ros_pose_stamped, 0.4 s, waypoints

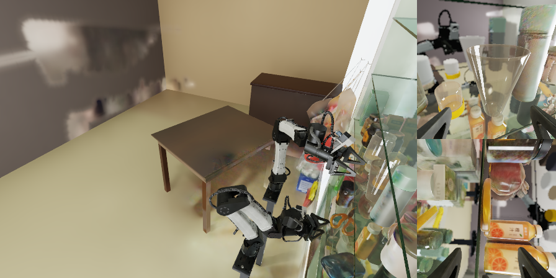R 272 -69 282, 82 57 -8, 6 4 100, 63. L 302 -45 609, 94 -33 0, -33 -94 2, 92. Camera 129 -884 1160, -39 74 -54, 89 46 0
right_pose: {position: {x: 0.2723, y: -0.0693, z: 0.2823}, orientation: {x: 0.340, y: 0.650, z: 0.603, w: 0.313}}
right_gripper: {position: 0.0631}
left_pose: {position: {x: 0.3017, y: -0.0446, z: 0.6088}, orientation: {x: 0.700, y: -0.111, z: 0.695, w: 0.124}}
left_gripper: {position: 0.0919}

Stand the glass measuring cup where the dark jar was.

right_pose: {position: {x: 0.2678, y: -0.0528, z: 0.2806}, orientation: {x: 0.313, y: 0.656, z: 0.621, w: 0.293}}
right_gripper: {position: 0.0621}
left_pose: {position: {x: 0.3096, y: -0.0592, z: 0.6028}, orientation: {x: 0.715, y: -0.141, z: 0.673, w: 0.126}}
left_gripper: {position: 0.0922}
